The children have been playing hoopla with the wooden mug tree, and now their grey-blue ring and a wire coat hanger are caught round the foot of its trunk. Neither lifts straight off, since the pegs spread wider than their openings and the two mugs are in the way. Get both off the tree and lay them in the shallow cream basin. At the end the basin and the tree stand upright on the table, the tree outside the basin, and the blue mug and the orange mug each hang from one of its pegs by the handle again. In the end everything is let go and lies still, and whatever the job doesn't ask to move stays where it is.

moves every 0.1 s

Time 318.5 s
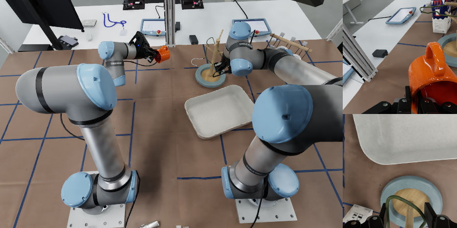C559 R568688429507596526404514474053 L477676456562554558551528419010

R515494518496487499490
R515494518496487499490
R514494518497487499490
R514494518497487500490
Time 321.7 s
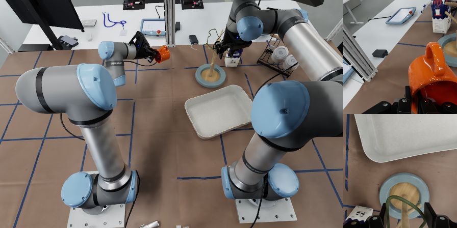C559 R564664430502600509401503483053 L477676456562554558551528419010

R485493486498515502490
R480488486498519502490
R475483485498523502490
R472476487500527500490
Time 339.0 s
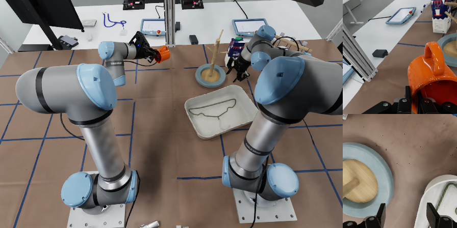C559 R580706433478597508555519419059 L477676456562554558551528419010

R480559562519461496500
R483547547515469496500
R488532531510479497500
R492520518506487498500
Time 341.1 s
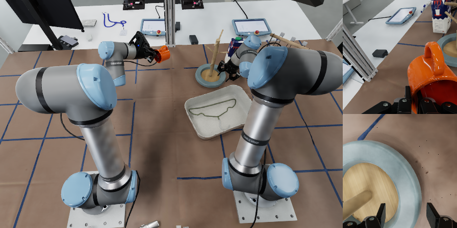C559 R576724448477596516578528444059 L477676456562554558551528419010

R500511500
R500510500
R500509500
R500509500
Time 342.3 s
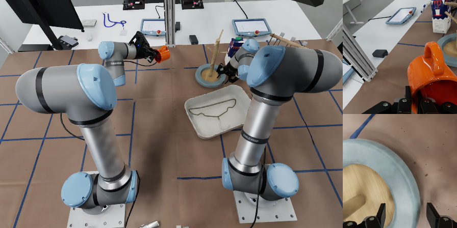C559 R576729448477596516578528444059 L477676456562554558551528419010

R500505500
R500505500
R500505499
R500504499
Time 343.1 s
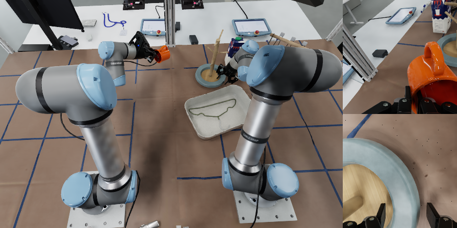C559 R575730448477596516578528444059 L477676456562554558551528419010

R500499500500500500460
hold
R500499500500500500460
R500499500500500500460
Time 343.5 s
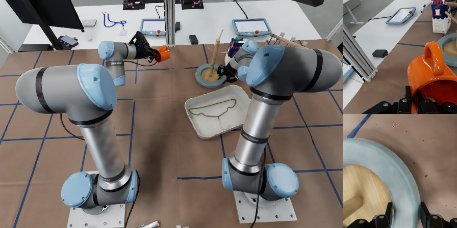C559 R575730448477596516578528444040 L477676456562554558551528419010

R500499500500500500460
R500499500500500500460
R500492500
R500485500
R499475503506505500490
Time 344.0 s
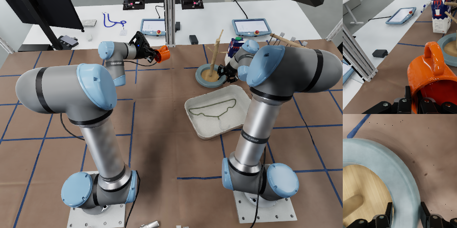C559 R575729447477596515578528444040 L477676456562554558551528419010

R498467506512510500490
R497462508518515500490
R496459509521518500490
R496458509523518499490
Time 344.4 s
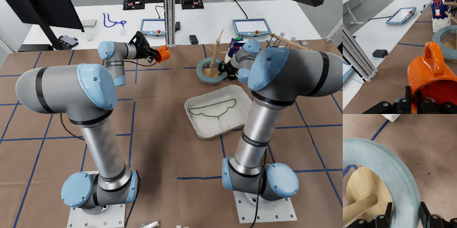C559 R575721449480593529572535440040 L477676456562554558551528419010

R497457509523518499490
R498467507518513499490
R498477505513509499490
R499486503507505499490
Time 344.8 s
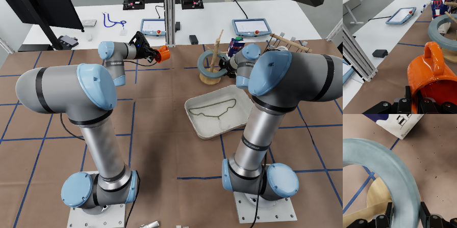C559 R574713451485588545565544437040 L477676456562554558551528419010

R499492502504503500490
R500496501
R500497501
hold
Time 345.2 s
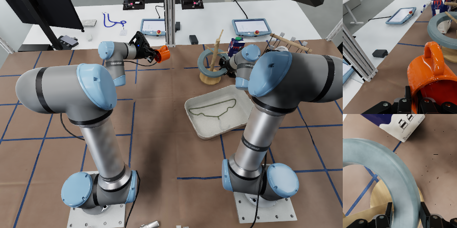C559 R574711451486587548563545437040 L477676456562554558551528419010

hold
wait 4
R502489503507501498490
R503477506515504496490
R501471503522505493490
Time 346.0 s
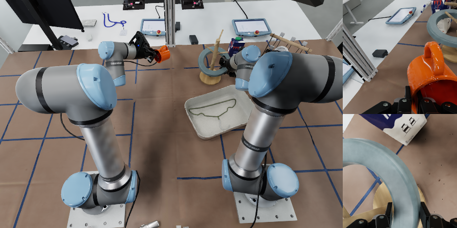C559 R574709452487584553563548439040 L477676456562554558551528419010

R499468499526506491490
R495474492520505494490
R492480486513503497490
R490486482506501500490
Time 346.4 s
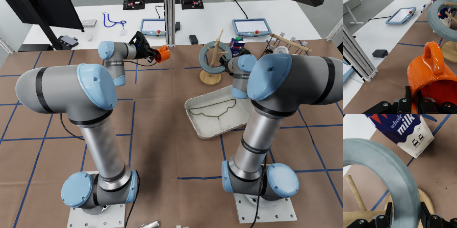C559 R574703451494574567564555445040 L477676456562554558551528419010

R488490480501500502490
R488493481
R487493481495499504490
R487493480492499505490
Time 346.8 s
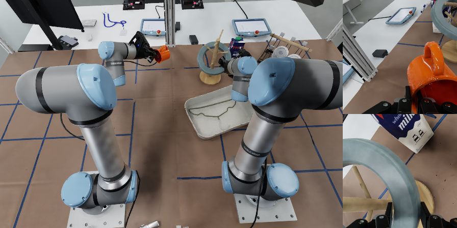C559 R571700446492574566563555445040 L477676456562554558551528419010

R486493480489499506490
R486492480488499506490
R488492483489499506490
R485485485485499508490
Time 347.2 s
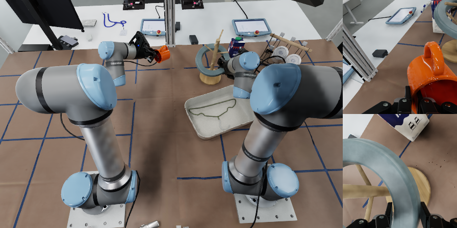C559 R568699442488580559561553441040 L477676456562554558551528419010

R483479486481499511490
R482474494478500515490
R482471501477500519490
R485476509482501521490
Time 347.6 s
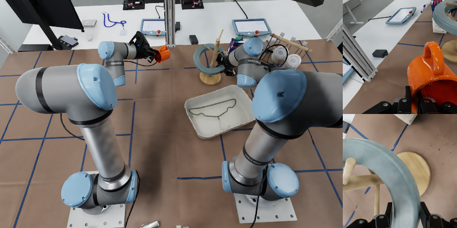C559 R564694440478587544556549432040 L477676456562554558551528419010

R488481515487502522490
R491486519492502522490
R494492516495502517490
R497494517500502519490
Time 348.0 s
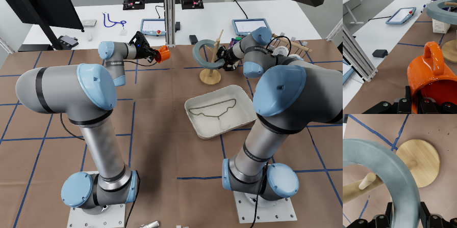C559 R561690443464585537546551427040 L477676456562554558551528419010

R499495517505502521490
R503494511510503524490
R507493505513504526490
R512493498511504518490
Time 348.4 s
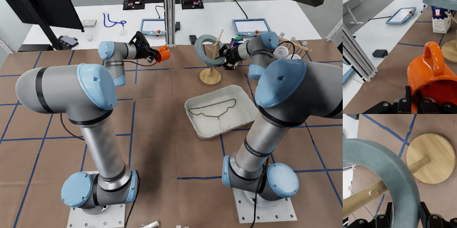C559 R561688446450575543534563430040 L477676456562554558551528419010

R516493493507504510490
R518493490504503502490
R520492489501503497490
R520492488500503494490
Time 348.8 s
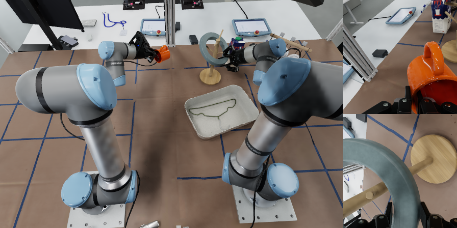C559 R565686445447570548528568432040 L477676456562554558551528419010

R516495490499503494490
R522489488497503488490
R528483486495503482490
R530474491493502476490
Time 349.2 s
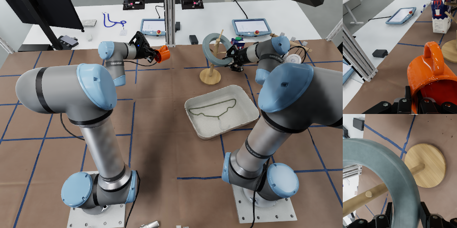C559 R570684442455576548533564430040 L477676456562554558551528419010

R529465497492501472490
R522462508494500469490
R516461518496498468490
R508467523501498471490
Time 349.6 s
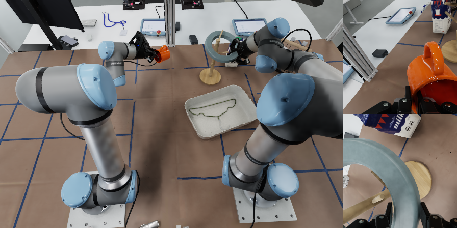C559 R576675443475586544547550427040 L477676456562554558551528419010

R502473524504497475490
R498480524507496479490
R496486520507497484490
R494485518512496484490
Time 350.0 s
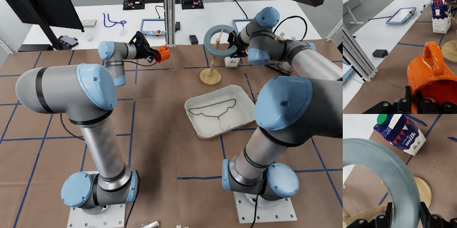C559 R576670449490587547558544431040 L477676456562554558551528419010

R493484516516495483490
R492481507519493481490
R491479499521490480490
R489475484513485483490
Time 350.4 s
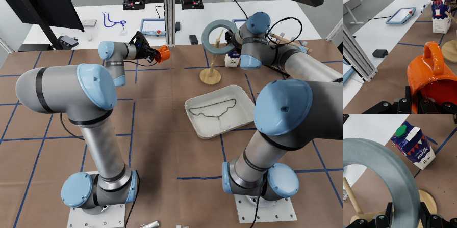C559 R574666451499580559568544441040 L477676456562554558551528419010

R486472472505481486490
R485466465495480493490
R484460462486480499490
R485450465481483506490
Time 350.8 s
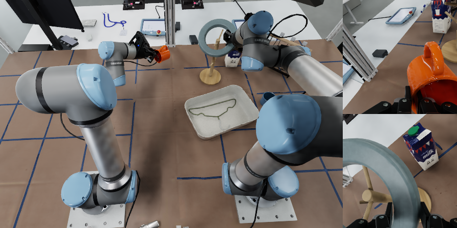C559 R571658444496581558580538453040 L477676456562554558551528419010

R487440470478486511490
R492438464482491510490
R497437458487495508490
R501439451493497505490
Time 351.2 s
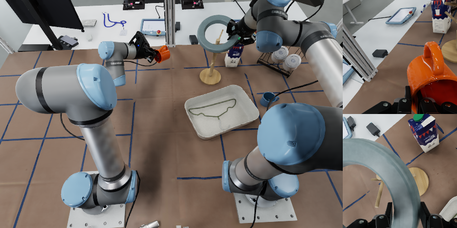C559 R569644435485589544581537454040 L477676456562554558551528419010

R504440446496499503490
R505441444
R506442443
R506442443
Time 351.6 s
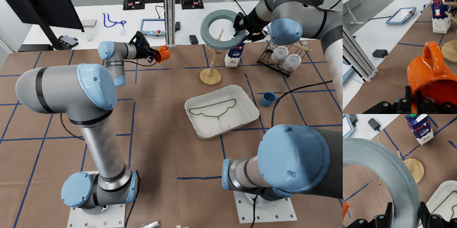C559 R570630422483589542581537454040 L477676456562554558551528419010

R506443443
R504457457
R503470471
R501483483
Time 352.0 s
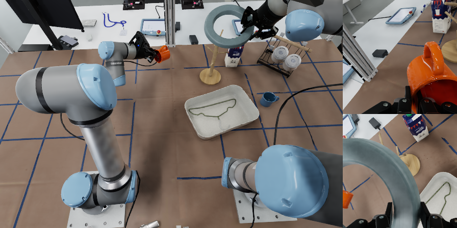C559 R571618411483589542581537454040 L477676456562554558551528419010

R501492492
R501496496
R501498499
hold
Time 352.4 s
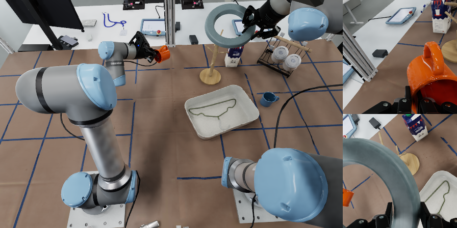C559 R572617410483589542581537454040 L477676456562554558551528419010

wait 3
R501509501500499499490
R504531501498497499490
R509563499494494498490
R513601494490490498490
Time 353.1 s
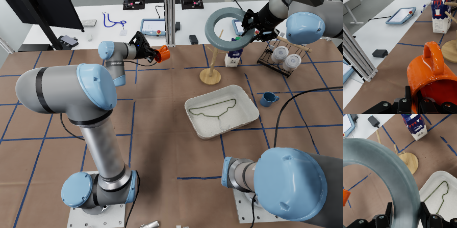C559 R572623410483590540582535455040 L477676456562554558551528419010

R516635485487487498490
R513615485489489499490
R511632472488486499490
R507598476491490500490
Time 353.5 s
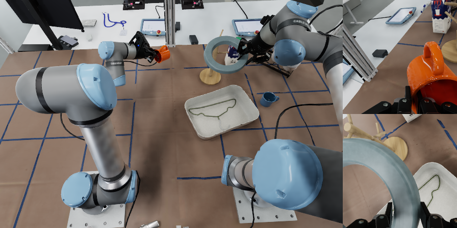C559 R576652406481594529587530460040 L477676456562554558551528419010

R505616462489487501490
R502629448488486502490
R500606455490488502490
R497612443489487502490
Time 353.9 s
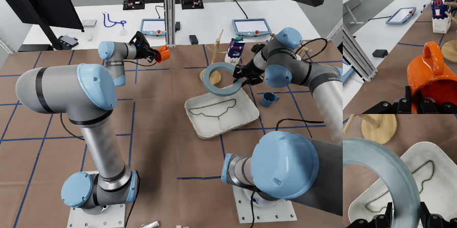C559 R577680397478596518590527467040 L477676456562554558551528419010

R493607437490487503490
R490599436491488503490
R490580444492490503490
R492554460495493502490
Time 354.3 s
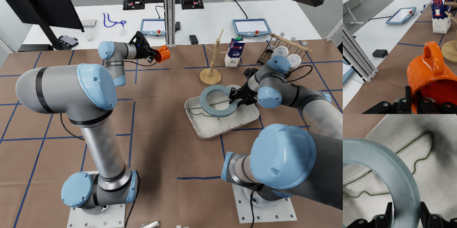C559 R576703383474596509593527474040 L477676456562554558551528419010

R495532475497496502490
R497517486498498501490
R498509493
R499505496
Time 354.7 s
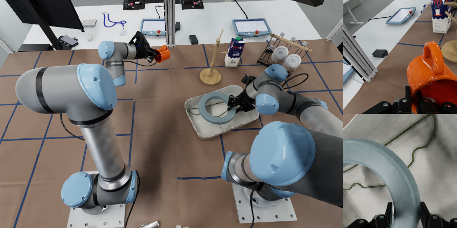C559 R575708378473596506593528476040 L477676456562554558551528419010

R499503498
R500502499
hold
hold
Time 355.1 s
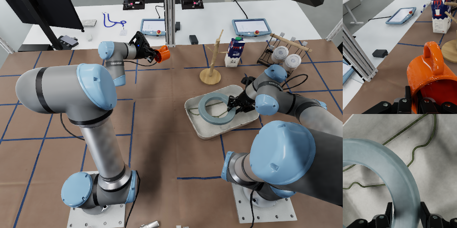C559 R575709378473596506593528476040 L477676456562554558551528419010

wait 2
R501505501
R501521502
R502540503
R501556501
R501562499500499501490
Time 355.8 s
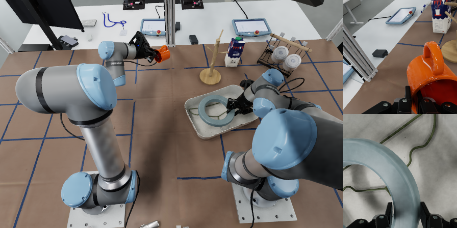C559 R575717379473596506593528476040 L477676456562554558551528419010

R500555497
R499539497
R499524497
R499513498
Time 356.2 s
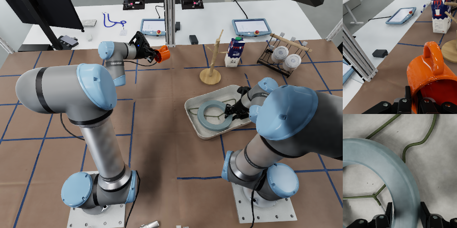C559 R575728378472596505593528477040 L477676456562554558551528419010

R499506499
R499503500
hold
hold
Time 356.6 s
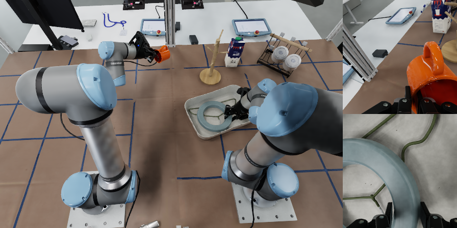C559 R575729378472596506593528477040 L477676456562554558551528419010

hold
hold
R500499500500500500518
R500499500500500500518
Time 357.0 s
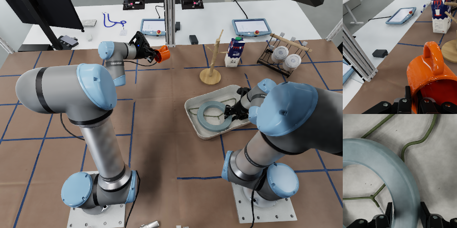C559 R575729378472596506593528477040 L477676456562554558551528419010

R500498500500500500518
R500498499500500500518
R500496500500500500518
R500495500500500500505
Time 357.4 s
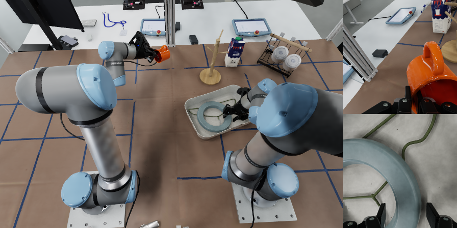C559 R575729378472596505593528477058 L477676456562554558551528419010

R500480500
R501466501
R510448497
R519435492
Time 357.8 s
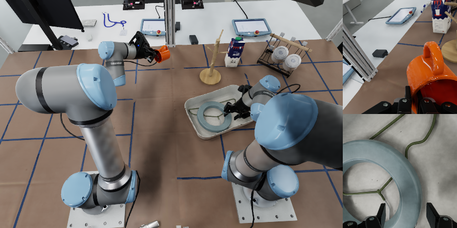C559 R576722377472596505593528477058 L477676456562554558551528419010

R518446492
R515461493
R509477496
R505488498
